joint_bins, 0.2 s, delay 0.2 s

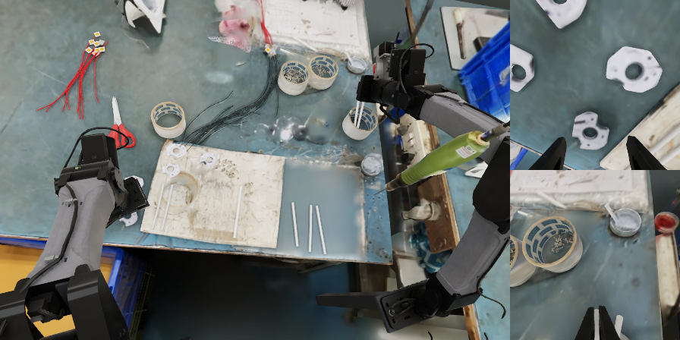R joints -4 121 91 -15 3 9, 565 -356 97, 69 -9 -72, -22 -97 -8, 6. L joints 0 112 78 -49 -1 -16, 385 317 36, 12 4 -99, 26 -97 0, 59. Camera 141 162 755, 34 -21 -92, -27 -96 12

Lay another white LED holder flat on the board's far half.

128 128 128 128 128 128 5 128 133 128 128 128 128 165
